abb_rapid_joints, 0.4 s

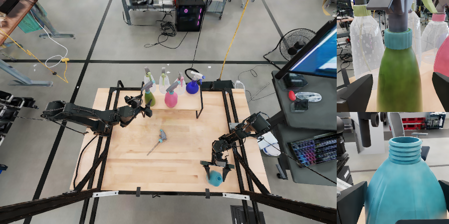R joints 32 108 15 81 -52 -9, -280 -256 98, -98 10 -16, 11 99 -1, 74. L joints 2 69 34 19 -57 -12, 146 148 246, 85 -51 -16, -52 -85 -2, 61. Camera -253 8 928, 42 1 -91, 1 -100 0
T_ROB_R: MoveAbsJ [31.9,108.0,15.0,80.9,-52.1,-8.9], vmax, fine, tool0;
T_ROB_R: g_MoveTo 73.6;
T_ROB_L: MoveAbsJ [2.0,68.6,33.7,19.5,-56.8,-11.5], vmax, fine, tool0;
T_ROB_L: g_MoveTo 60.9;

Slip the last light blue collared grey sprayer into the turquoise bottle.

T_ROB_R: MoveAbsJ [31.9,94.3,16.3,66.0,-52.3,-8.8], vmax, fine, tool0;
T_ROB_R: g_MoveTo 32.9;
T_ROB_L: MoveAbsJ [-9.6,62.8,39.3,-8.6,-55.2,-26.3], vmax, fine, tool0;
T_ROB_L: g_MoveTo 47.6;
